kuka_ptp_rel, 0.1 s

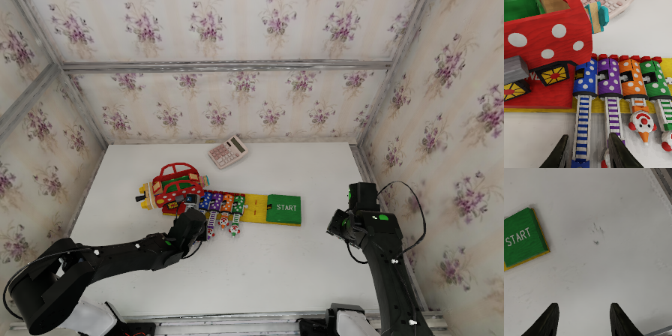R joints -7 61 55 -60 1 23, 237 -333 162, 42 -5 -91, -47 -87 -16, 50. L joints -43 88 37 7 -28 -26, 328 110 75, 79 -9 -60, -11 -99 1, 37. Camera -126 -59 878, 65 -2 -76, -2 -100 1

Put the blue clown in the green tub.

R: GRIP(49.7)
L: PTP_REL {A1 0.28, A2 0.41, A3 -0.10, A4 0.62, A5 1.08, A6 0.55}
L: GRIP(36.8)
